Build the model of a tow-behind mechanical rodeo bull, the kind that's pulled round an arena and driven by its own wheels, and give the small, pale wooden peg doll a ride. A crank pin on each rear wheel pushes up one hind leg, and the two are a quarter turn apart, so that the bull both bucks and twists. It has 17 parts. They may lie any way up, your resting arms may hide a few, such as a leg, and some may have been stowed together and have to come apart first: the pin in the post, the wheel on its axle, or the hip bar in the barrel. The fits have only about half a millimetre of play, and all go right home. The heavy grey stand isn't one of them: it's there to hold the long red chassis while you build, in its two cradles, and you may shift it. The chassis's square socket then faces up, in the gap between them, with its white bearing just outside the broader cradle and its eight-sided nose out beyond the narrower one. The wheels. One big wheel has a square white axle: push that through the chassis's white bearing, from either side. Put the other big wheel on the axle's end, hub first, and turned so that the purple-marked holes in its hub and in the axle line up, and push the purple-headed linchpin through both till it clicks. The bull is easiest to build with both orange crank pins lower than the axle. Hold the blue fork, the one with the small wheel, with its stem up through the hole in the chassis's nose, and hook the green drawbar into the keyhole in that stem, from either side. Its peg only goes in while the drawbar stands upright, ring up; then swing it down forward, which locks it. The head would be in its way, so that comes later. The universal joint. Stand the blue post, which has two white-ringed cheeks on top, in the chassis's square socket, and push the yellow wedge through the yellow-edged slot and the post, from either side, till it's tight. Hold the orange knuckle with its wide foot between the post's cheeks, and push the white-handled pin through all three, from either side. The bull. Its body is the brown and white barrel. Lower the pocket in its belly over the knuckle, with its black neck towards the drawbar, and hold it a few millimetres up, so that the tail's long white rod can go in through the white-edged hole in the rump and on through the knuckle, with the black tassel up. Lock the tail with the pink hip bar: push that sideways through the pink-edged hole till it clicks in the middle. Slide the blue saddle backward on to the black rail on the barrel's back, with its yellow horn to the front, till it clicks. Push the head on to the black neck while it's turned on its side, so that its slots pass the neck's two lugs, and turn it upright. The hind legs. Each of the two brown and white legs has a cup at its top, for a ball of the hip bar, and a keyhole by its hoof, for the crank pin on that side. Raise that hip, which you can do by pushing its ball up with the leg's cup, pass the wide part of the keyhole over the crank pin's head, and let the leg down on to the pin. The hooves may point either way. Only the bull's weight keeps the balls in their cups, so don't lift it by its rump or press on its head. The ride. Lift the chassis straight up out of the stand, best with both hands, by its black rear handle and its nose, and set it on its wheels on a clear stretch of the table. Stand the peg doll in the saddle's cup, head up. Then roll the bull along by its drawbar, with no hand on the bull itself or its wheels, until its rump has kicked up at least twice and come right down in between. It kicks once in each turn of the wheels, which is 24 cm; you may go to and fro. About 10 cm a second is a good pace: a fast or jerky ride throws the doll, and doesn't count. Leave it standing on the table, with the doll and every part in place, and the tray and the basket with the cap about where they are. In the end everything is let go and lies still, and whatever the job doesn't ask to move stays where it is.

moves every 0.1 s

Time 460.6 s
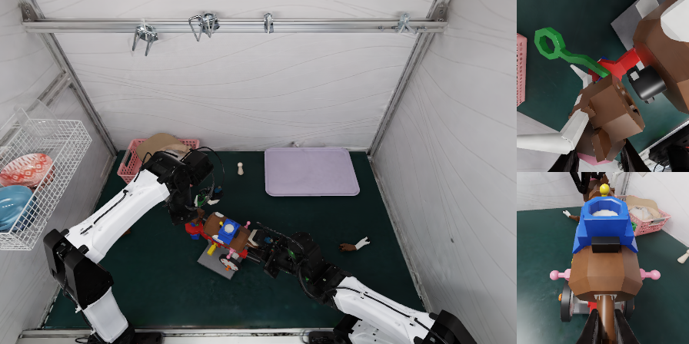C549 R496682338422536550549485586016 L447672356484597519541523412036

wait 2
L502501500
L503502500
L504502500
L504502501
L503502501
L502503501
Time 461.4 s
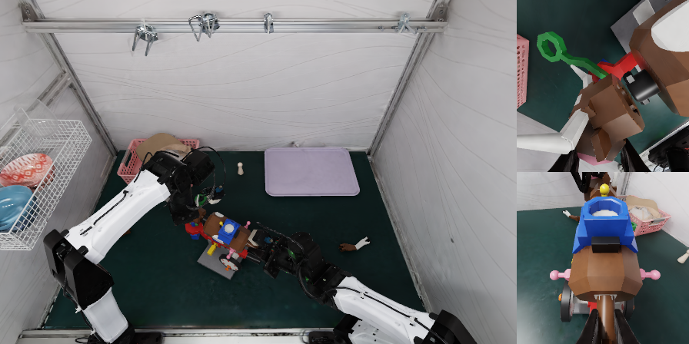C549 R496682338422536550549485586016 L448671356485597520541524412036

L501505500
L501505500
L501505501
L500505501
L500505501
L500505501
L500504500
L500502500
